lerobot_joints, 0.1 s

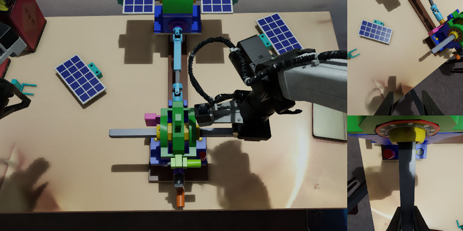R joints 25 110 62 -39 -10 -65, 289 -144 160, -2 18 -98, 100 0 -2, 16. L joints 8 82 63 -56 24 37, 301 280 308, 29 -37 -88, -57 -81 16, 40. Camera 12 -7 856, 41 0 -91, -1 -100 -1
{"right_j1.pos": 25.4, "right_j2.pos": 109.7, "right_j3.pos": 62.2, "right_j4.pos": -39.0, "right_j5.pos": -9.6, "right_j6.pos": -64.6, "right_grip.pos": 17, "left_j1.pos": 7.5, "left_j2.pos": 82.0, "left_j3.pos": 62.8, "left_j4.pos": -55.6, "left_j5.pos": 24.3, "left_j6.pos": 37.1, "left_grip.pos": 42}

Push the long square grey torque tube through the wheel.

{"right_j1.pos": 26.0, "right_j2.pos": 109.9, "right_j3.pos": 62.4, "right_j4.pos": -38.6, "right_j5.pos": -9.3, "right_j6.pos": -63.7, "right_grip.pos": 0, "left_j1.pos": 7.5, "left_j2.pos": 82.0, "left_j3.pos": 62.8, "left_j4.pos": -55.6, "left_j5.pos": 24.3, "left_j6.pos": 37.1, "left_grip.pos": 42}
